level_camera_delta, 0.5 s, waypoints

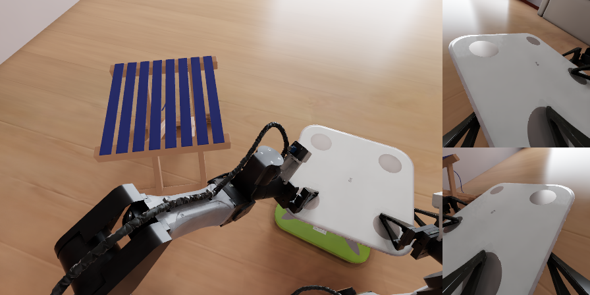R 411 581 184, -34 43 84, 93 26 25, 93. L 195 582 272, 83 46 31, 46 -28 -84, 93. Camera 707, -1 84 54, 100 1 0

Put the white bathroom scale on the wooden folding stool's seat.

R471347551515489510500 L516344499506502493500
